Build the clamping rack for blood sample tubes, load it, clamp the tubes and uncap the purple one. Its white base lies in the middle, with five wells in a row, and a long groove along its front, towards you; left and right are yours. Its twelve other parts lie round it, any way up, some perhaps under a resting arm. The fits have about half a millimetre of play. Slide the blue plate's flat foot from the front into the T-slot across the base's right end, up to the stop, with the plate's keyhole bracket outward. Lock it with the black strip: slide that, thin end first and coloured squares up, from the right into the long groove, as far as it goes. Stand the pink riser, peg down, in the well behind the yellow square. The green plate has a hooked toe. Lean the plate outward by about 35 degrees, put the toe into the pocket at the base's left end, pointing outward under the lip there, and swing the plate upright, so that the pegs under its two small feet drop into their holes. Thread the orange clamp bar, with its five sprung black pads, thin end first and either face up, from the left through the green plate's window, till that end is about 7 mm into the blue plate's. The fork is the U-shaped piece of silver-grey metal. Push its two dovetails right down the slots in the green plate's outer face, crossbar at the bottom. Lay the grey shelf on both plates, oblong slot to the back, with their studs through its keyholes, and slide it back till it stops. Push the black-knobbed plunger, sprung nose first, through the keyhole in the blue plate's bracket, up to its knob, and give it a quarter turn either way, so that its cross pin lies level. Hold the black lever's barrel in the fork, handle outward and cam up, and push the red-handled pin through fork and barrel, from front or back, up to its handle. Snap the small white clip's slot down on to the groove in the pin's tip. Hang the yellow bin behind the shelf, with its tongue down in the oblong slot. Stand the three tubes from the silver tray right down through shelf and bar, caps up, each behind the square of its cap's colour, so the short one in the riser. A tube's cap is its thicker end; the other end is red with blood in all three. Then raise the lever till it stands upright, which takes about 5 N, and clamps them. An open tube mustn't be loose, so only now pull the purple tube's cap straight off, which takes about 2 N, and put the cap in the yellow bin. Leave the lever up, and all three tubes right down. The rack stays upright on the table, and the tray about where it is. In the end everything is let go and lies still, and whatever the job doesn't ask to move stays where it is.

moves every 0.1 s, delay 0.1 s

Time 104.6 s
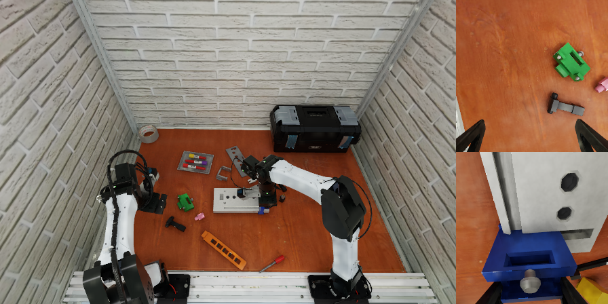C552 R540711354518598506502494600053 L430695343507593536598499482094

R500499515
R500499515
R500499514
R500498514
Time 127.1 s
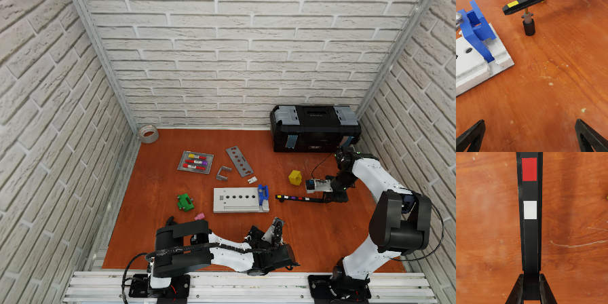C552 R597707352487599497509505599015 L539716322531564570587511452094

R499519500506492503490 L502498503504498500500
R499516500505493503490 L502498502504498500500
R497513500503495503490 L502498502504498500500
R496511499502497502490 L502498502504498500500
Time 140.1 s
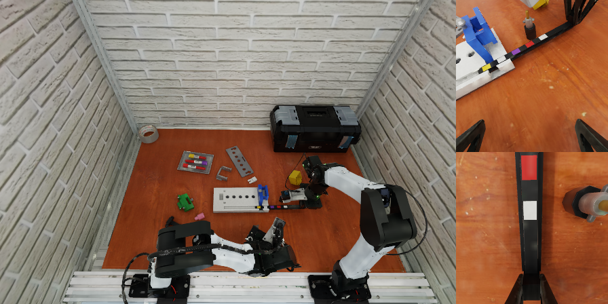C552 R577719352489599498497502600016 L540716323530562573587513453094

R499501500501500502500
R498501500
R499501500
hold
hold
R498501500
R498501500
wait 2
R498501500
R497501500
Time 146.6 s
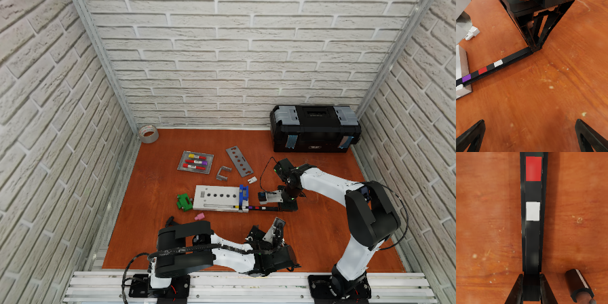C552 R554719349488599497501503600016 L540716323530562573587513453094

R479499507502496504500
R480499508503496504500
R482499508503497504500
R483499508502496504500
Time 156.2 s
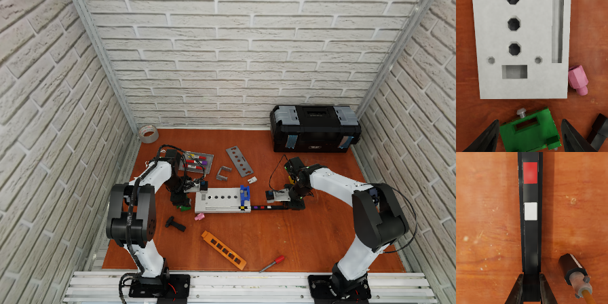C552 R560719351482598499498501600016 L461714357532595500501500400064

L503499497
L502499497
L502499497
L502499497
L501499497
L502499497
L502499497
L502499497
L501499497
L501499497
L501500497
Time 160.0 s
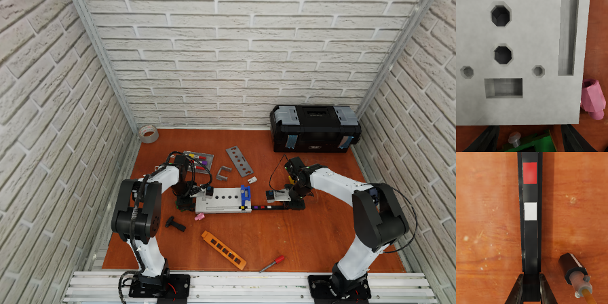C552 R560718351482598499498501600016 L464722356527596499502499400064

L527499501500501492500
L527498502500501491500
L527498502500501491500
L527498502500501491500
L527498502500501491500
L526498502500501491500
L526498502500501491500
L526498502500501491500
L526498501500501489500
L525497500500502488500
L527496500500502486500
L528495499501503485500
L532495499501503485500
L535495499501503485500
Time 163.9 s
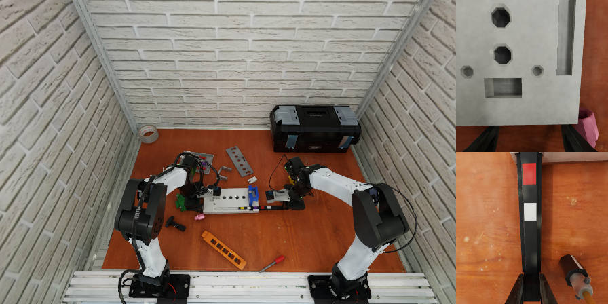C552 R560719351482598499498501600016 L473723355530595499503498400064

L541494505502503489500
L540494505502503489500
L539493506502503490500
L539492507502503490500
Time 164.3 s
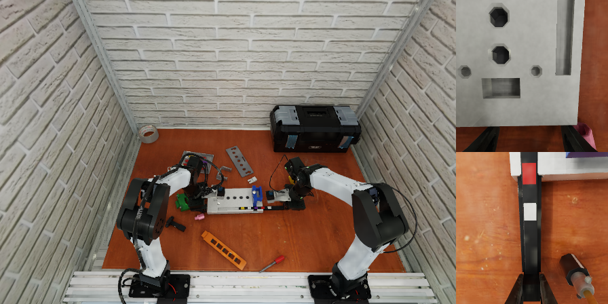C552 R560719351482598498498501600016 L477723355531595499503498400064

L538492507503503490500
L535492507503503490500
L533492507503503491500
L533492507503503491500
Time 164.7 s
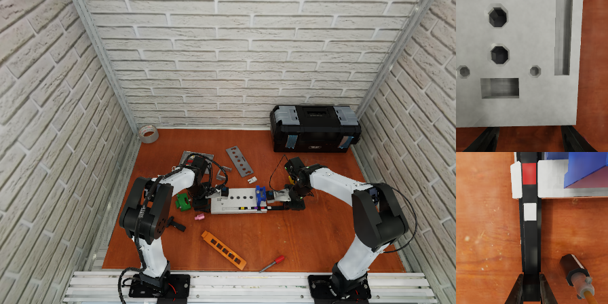C552 R560719351482598498498502600016 L481723355532595498503497400064

L533492508503503491500
L532492508503503491500
L531492508503503491500
L529492508503503491500
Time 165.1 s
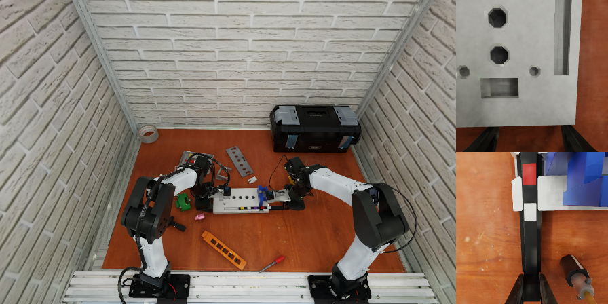C552 R559719351482598498498501600016 L483723355532595498502497400064

L528492508504503491500
L526492508504503492500
L526492508504503492500
L525492508504503492500
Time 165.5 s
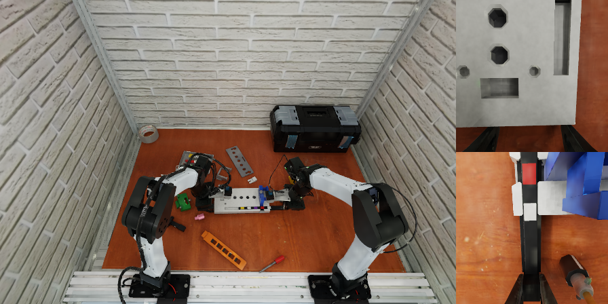C552 R559719351482598498498501600016 L484723355532595498503497400064

L525492508504503492500
L525492508504503492500
L525492508504503492500
R498500500 L525492508504503492500
R496500500 L524492508504503492500
R493500500 L524492508504503492500
R489499500 L524492508504503492500
R487499500500500501500 L524492508504503492500
R486499500 L524492508504503492500
R486499500 L524492508504503492500
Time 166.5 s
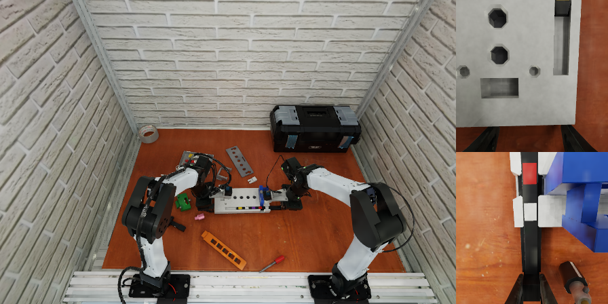C552 R557719351482598499498501600016 L484723355532595498503497400064

R485499499500500502500 L524492508504503492500
R484499499499500508500 L524492508504503492500
R484498499499499513500 L524492508504503492500
R483498498498499521500 L524492508504503492500
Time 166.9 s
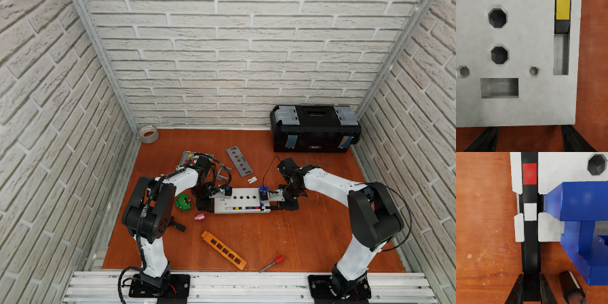C552 R553719351481598499497500600016 L484723355532595498503497400064

R481498498498499527500 L522493508504503492500
R480498497499498531500 L519493507503503492500
R480497497500498530500 L518493507503502493500
R481497497501498525500 L518493507503502493500
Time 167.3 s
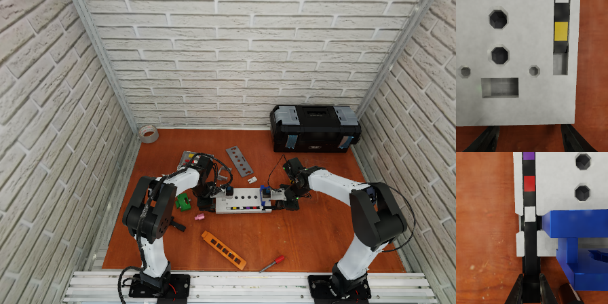C552 R551718351462592497499502600016 L486723355533594498502497400064

R479497498501497520500 L518494507503502493500
R478497498501497517500 L518493507503503493500
R481497498501498513500 L517494507503503493500
R483497497500498511500 L515494506503502493500
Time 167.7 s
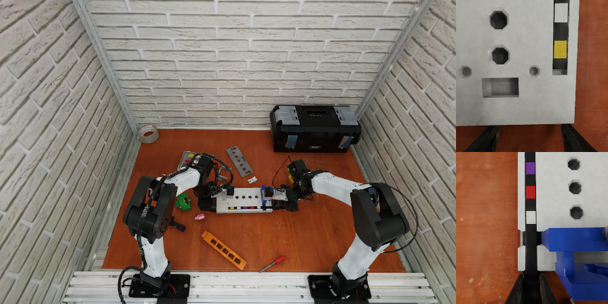C552 R548718351449586498498501600016 L487722355534594498502497400064

R485497497500498509500 L513494505503502494500
R485497497500498509500 L513494506503502494500
R485497497500498509500 L513495505503502494500
R485497497500498509500 L513495505503502494500
R485497497500498509500 L513495505503502494500
R485497497500498509500 L513495505503502494500
R485497497500498509500 L513494505503502494500
R485497497500498509500 L513495505503502494500
R485497497500498509500 L513495505503502494500
R492498498500499505500 L506497503501501497500
R499499499500500500500 L498500500500500500500
R499499499500500501533
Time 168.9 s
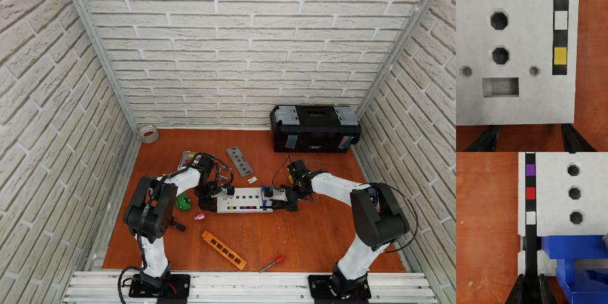C552 R547718351448586498498501600016 L487722355534594498502497400064

R499499499500499501533
R499499498500499501518
R499499498
hold
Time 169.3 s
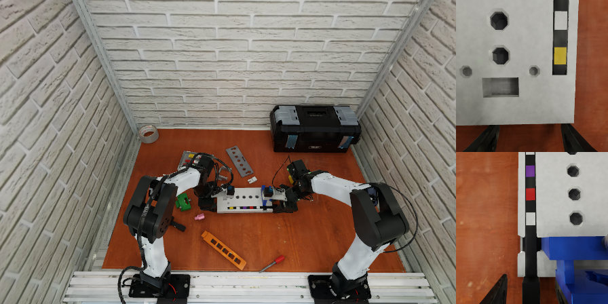C552 R547718351448585498498501600048 L487722355534594498502497400064

hold
R501497498 L498499500
R502494498 L496498500
R506489499 L494493500
R509483499 L492489500
R512476499 L488482500
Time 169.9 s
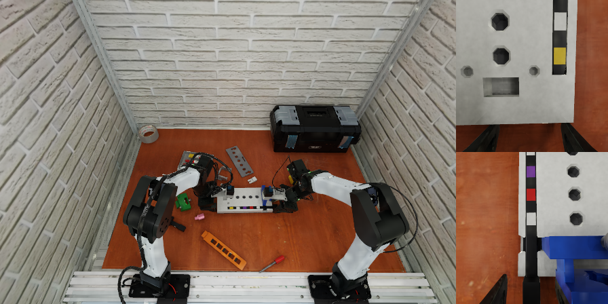C552 R547718351448585498497501600048 L487722356535594498502497400064

R514471499 L486475499501499501500
R513471497500500500500 L482470497502496499500
R512474494 L477469494502493498500
R515479491498504499500 L470476487502489496479
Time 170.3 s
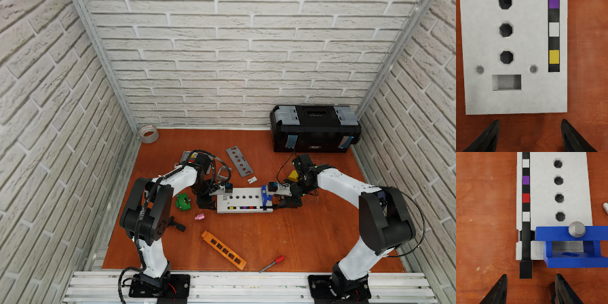C552 R550710353447585500498499600048 L486717356539592499502498400064

R518483490497508499500 L465487479500486495479
R525486491497514498500 L463497472499483493488
R530490490496519497500 L465499474500481491500
R536495488494523496500 L469500476503480490500
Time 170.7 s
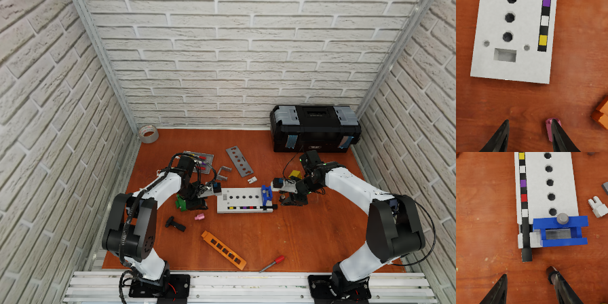C552 R554703353447585505505498600048 L477712350548588505515498401043

R540499487493526495500 L473501477504479489500
R542501488493528495500 L478502480504481490500
R542502488494528495500 L481503483504483490500
R542501489494528494500 L486503489503486493500
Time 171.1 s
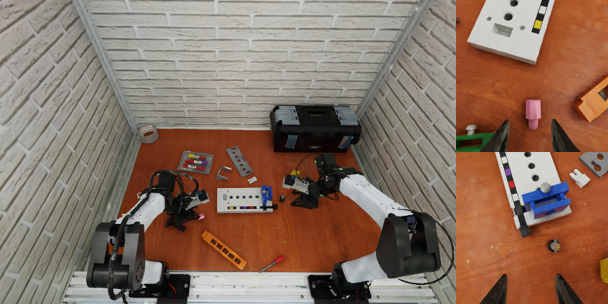C552 R564700351450585514529501596048 L470713341557580518533498406043

R541501489494528494500 L489503491502489496500
R541502489493529494500 L492502496501493499500
R542503488493529495500 L492502499500494501500
R542503487493529495500 L493503499499495502500
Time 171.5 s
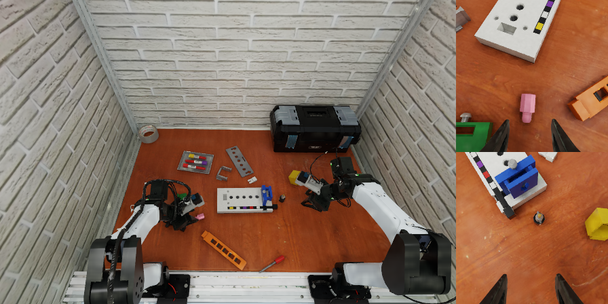C552 R576697350457587525554502584048 L468713339561575525540498408043

R542503487493529495500 L493504498499495503500
R541503487493528494500 L492505497498496503500
R541503487493528494500 L492505497498496503500
R541503486493529495500 L492505497498496503500
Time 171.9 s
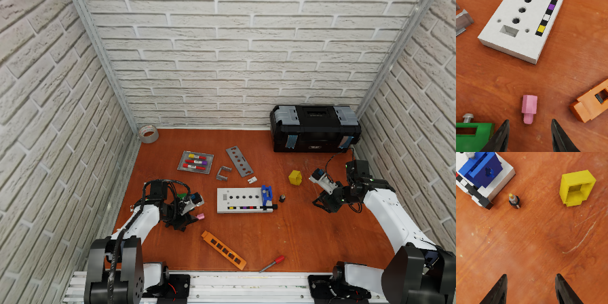C552 R587695348467589533574503567048 L468712339561575526540498408043

R541503486494529495500 L492505497498496503500
R530504488495521496500 L492505497498496503500
R527505488495519496500 L492505497498496504500
R526505488494518496500 L492506497498496504500
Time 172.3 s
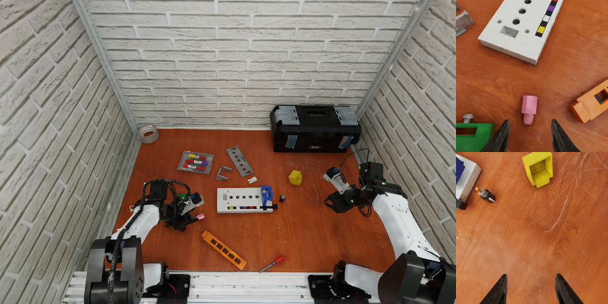C552 R597694347478590537588502547048 L469712339562574526540498409043

R527504489495518496500 L492506497498496504500
R522504490496514496500 L492506497498496504500
R519502492497512496500 L492506497498496504500
R518501493497511496500 L492506496498496504500
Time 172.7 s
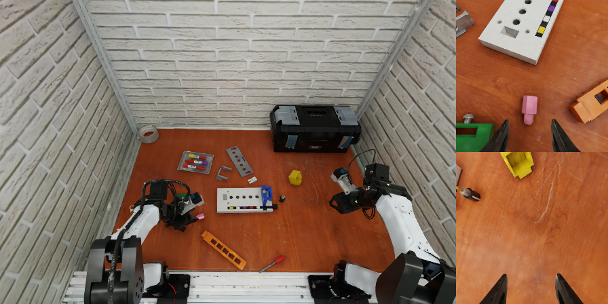C552 R602694345484592537594503534048 L469712339562574526540498409043

R518501493497512496500 L492505497498496504500
R518500494498511496500 L492504498499497504500
R516499495499510496500 L493504499499497504500
R517498495499509496500 L493504499499497504500
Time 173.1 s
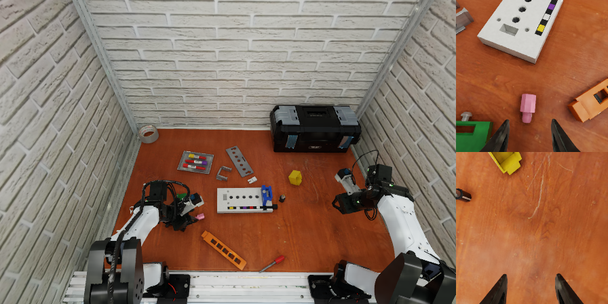C552 R605694344487592536596503527048 L468713339561574526541498409043

R517497495499509496500 L493504499499497504500
R515498496499508496500 L494504499499498504500
R512498497499506496500 L494504499499498504500
R509498497500504496500 L495503499499498503500
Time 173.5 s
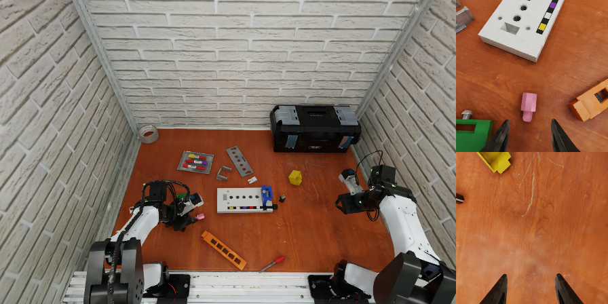C552 R608694344489593536598503521048 L468713339561575526542498409043

R509498498500504496500 L495503499499498502500
R508498498500503496500 L496503499
R508498498500503496500 L496503499
R508498498500503496500 L496503499
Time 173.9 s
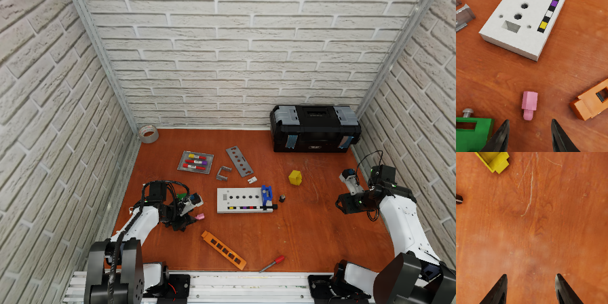C552 R608694344490593536598503520048 L467713339560575527543498410043

R508498498500503496500 L496502499
R508498498500503496500 L497502499
R508498498500503496500 L497502499
R508498498500503496500 L497502499
R508498498500503496500 L497502499
R507498498500502497500 L497502499
R505499499 L497502499
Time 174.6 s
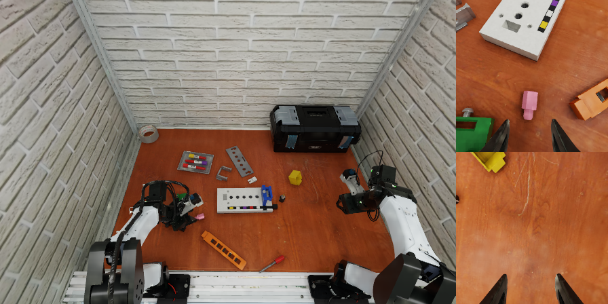C552 R609694343492593536598501519048 L467713339560575527543498410043

R503499499 L497502499
R502500499 L498502499
L498502499
hold
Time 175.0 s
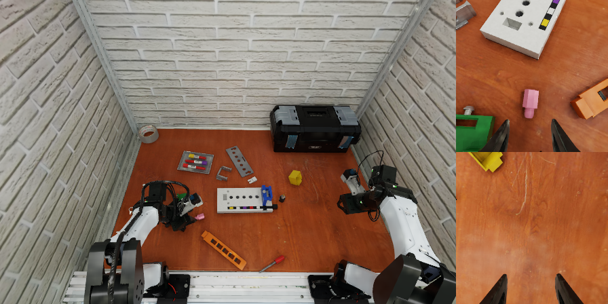C552 R609694343494593536598500518048 L467713339559576527543499410043

hold
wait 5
L502504500499502500500
L504507501
L508514503500505501500
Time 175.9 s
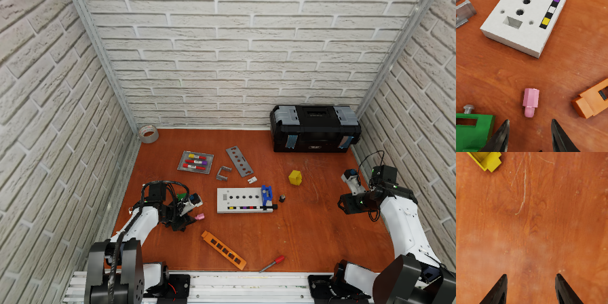C552 R610694343494593536598500518048 L466714338559576527544498410043

L510518505501506501500
L510516506502506501500
L509513508503506501500
L508510510504506500500
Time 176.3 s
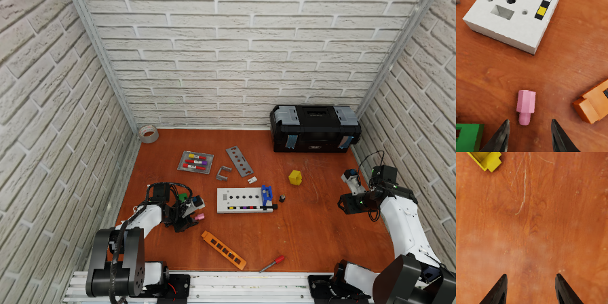C552 R610694343494593536598500518048 L468719338559577523541496409043

L508510509504506500500
L507509508504506500500
L507506507504505500500
L508506506503505500500
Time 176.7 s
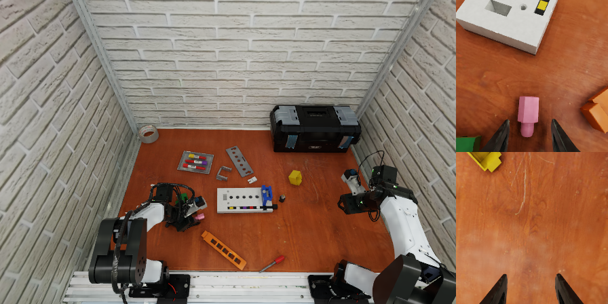C552 R610694343494593536598500518048 L470722340559578521538496408043

L508507506503505500500
L508507505503505500500
L506505505503504500500
L504502504503504500500
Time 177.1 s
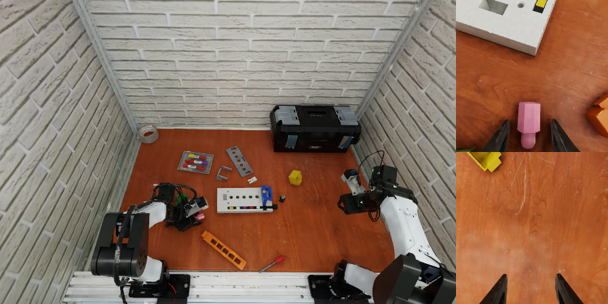C552 R610694343494593536598500518048 L471724340560577520536497407043

L504502503502503500500
L503502502502503500500
L503502502502503500500
L503502502501503500500
L504502502501503500500
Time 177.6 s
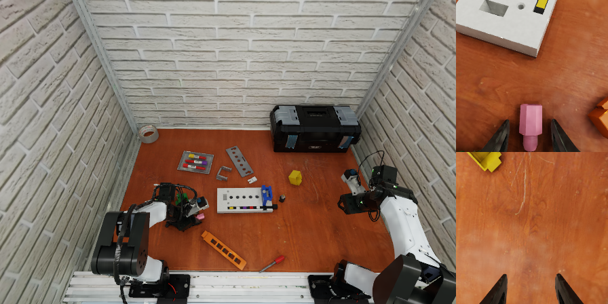C552 R610694343494593536598500518048 L471724341560577520535498406043

L503502502
L503502502
L503502502
L503502502
L503502502
L503501502
L502501500
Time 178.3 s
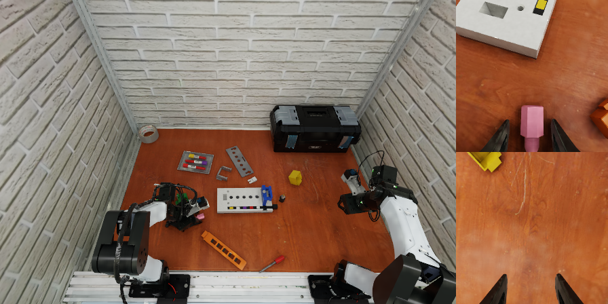C552 R610694343494593536598500518048 L471724341561577521534499406043

L502501500
L502502500
L502502500
L501501500
L501502499
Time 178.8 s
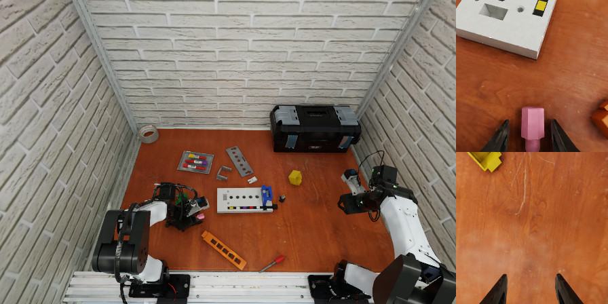C552 R610694343494593536598500518048 L472724342561577521533499406043

L501501499
L501502499
L501502499
L501501499
L501501499
L501501499
L501501499
L501501499
L501501499500501501460
L501501499499500501460
L500502499499500500478
L499501499499500500480
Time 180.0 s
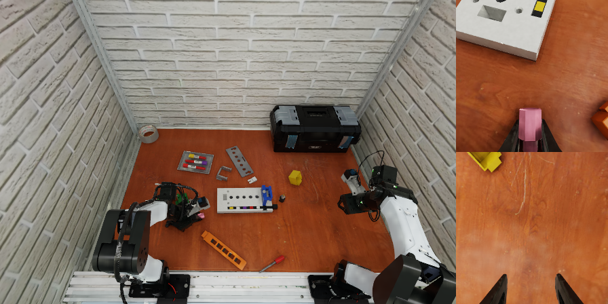C552 R610694343494593536598500518048 L472724342561577520532500405020

L499501499499499500480
L499501499499499500480
R495497501500499501500 L499498499
R490495502500498503500 L499496499
R477489504500495506500 L499489499
R466482507500492509500 L499482499
R456478509500490512495 L500476501
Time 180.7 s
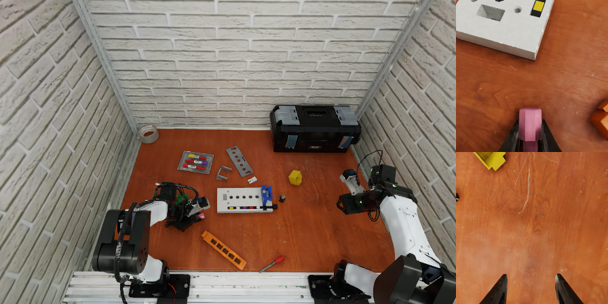C552 R607693343492593535598501521048 L472724341561577519532498405020

R453478508499491514495 L501472503
R454482506498492515500 L502473504503499499490
R454483505497492516500 L506474503504499497490
R453482505496492516500 L510473503505498495490
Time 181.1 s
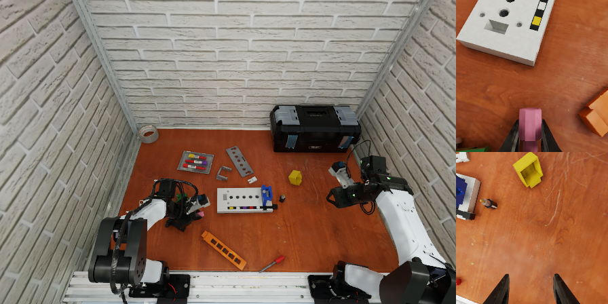C552 R595685346479591535594509532044 L472718341560577519532499405020

R453481506496491516500 L512471506506497494490
R452480506497491516500 L518468508508496491490
R452480505496491516500 L522466510510495489490
R452480505496491515500 L526464512512495487490
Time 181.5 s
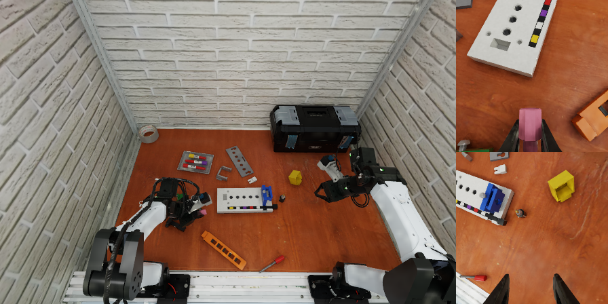C552 R582680348465589531588520542044 L476712341562575523533502406020

R452479505496491516500 L528464512513495485490
R452480505496491516500 L529464512514494484490
R453480505496491516500 L529464513515494484490
R452479505496490515500 L530461515516494483490
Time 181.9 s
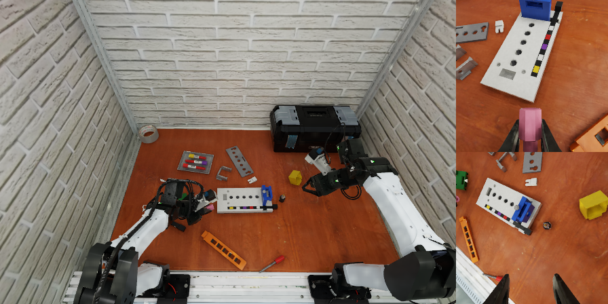C552 R569674350452584525580531551044 L484705343568566532536508407020

R451478505496490515500 L528459519517493484490
R452478505496490515500 L527458520517492484490
R452478504496490516500 L526456520518491484490
R452478505496490516500 L526454520519491483490
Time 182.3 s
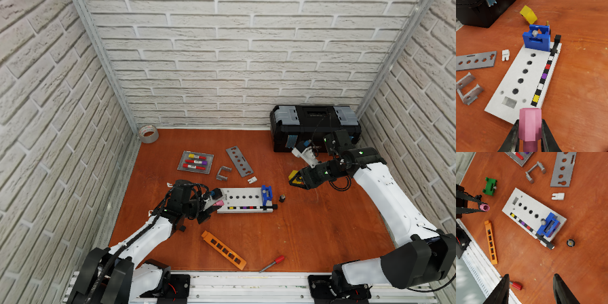C552 R555667352440578518570540559044 L494699345574554540540514409020

R452478505496490515500 L525453520519491483490
R451479506497490515500 L526449521520490481490
R451481506497490515500 L528448521521490480490
R458485505497492513500 L523454519518491482490
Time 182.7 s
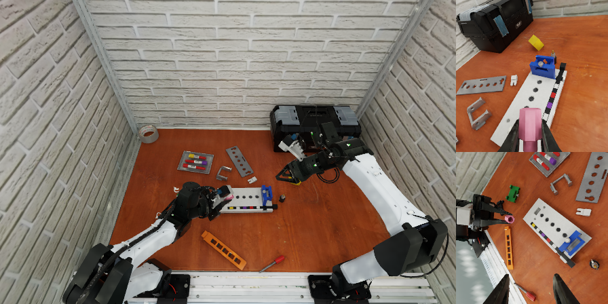C552 R542662354430571510559548565044 L503690348578539550545521413020

R464488505498494511500 L522452518519490482490
R470491504498495509500 L519450518519490482490
R473493504498496508500 L519450516519491482490
R478494504499497507500 L511455515515492484490
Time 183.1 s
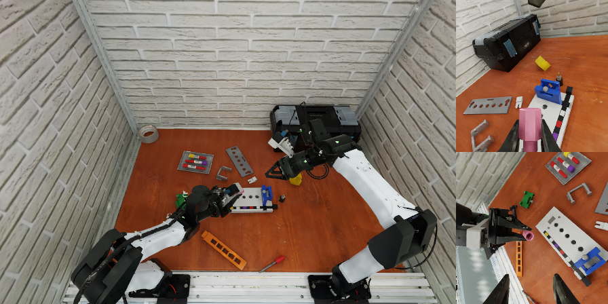C552 R534660354425566505551553567044 L512684350579525557551526418020

R483497504499498506500 L509453514515492484490
R486498503499498505500 L508452513514493484490
R487500502498498504500 L510454511514495485490
R487501501498498504500 L508456511513495486490
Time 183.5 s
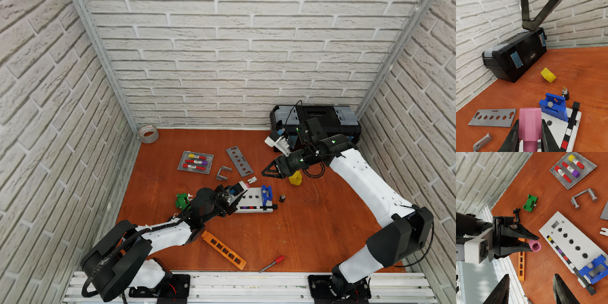C552 R531659355423564505549554568044 L516680352577515561556529422020

R488502501498498503500 L506459509512496487490
R489501502498498503500 L504461508511496488490
R490502501498498503500 L503463507510496488490
R490502501498498503500 L504464507510496488490
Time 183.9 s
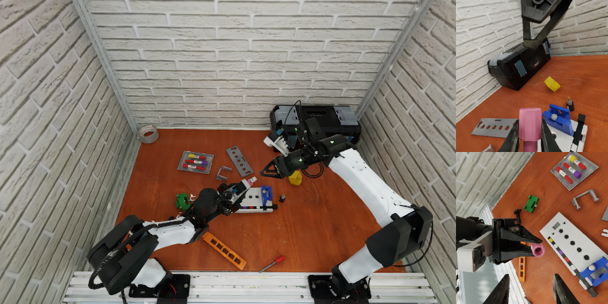C552 R530659355423564504549554568044 L519677354577509563559531425020

R491501501498498503500 L505464506509497488490
R491501501498498503500 L503466506509497489490
R491501501498498503500 L500467505508497490490
R491501501498498503500 L498470505507498491490
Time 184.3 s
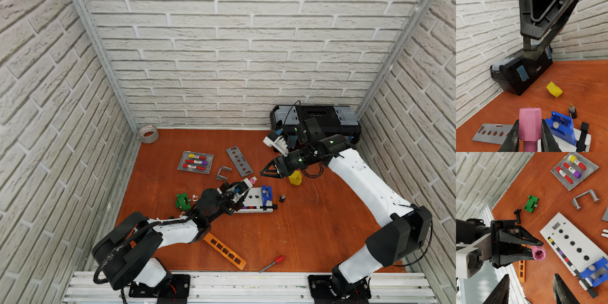C552 R530659355423564504549554568044 L521675355576505565560531427020

R491501501498498503500 L498472504506498492490
R491501501498498503500 L498472504506498492490
R492501501498499503500 L498473504506498492490
R495499500 L498473504506498492490
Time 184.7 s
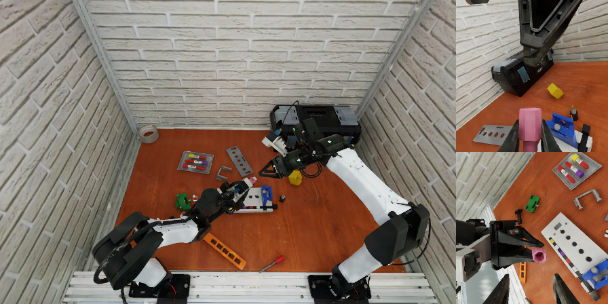C552 R528660355422563503548556568044 L521675355576504565561531427020

R498497500 L498473504506498492490
R499498499 L498473504506498492490
L498473503506498492490
L498476503505499492490
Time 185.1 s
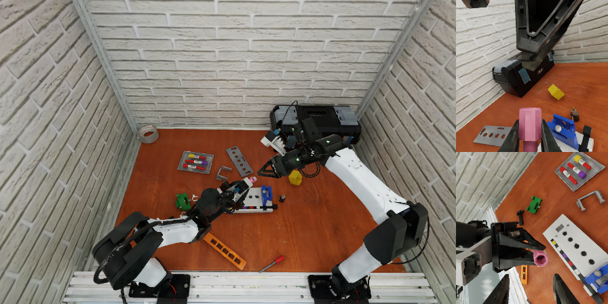C552 R528659356421562502547557568044 L521673355576502565561532428020

L498482502504499494490
L498486501503499496490
L498488501503499496490
L498489501502499497490
